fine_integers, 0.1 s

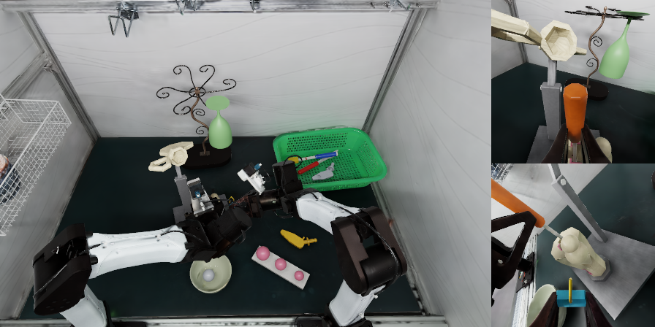R 311 -35 156, 5 93 -36, 74 -28 -61, 27. L 312 62 212, 93 33 -17, 35 -93 9, 15. Camera -140 -65 878, 65 0 -76, -1 -100 0
31054,-3531,15579,-18286,-7778,-6016,2714,31205,6161,21222,-22357,-4924,-19130,1534

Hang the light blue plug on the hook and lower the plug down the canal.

31059,-3526,15602,-18286,-7768,-6010,0,31054,5904,19878,-22895,-4242,-18556,0
